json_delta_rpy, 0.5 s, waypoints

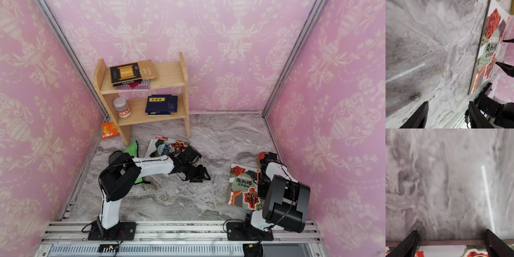R 183 -420 14, -6 -20 -98, -96 26 0, 78. L 228 -116 44, -12 -68 -72, -9 -72 69, 52. Camera -123 -57 885, 64 0 -77, 0 -100 0

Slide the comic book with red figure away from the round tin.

{"right": {"position": {"x": 7.6, "y": 61.9, "z": -5.4}, "rotation": {"roll": 3.2, "pitch": 1.1, "yaw": 0.5}}, "left": {"position": {"x": -0.1, "y": 0.1, "z": -0.1}, "grip": 0.58}}
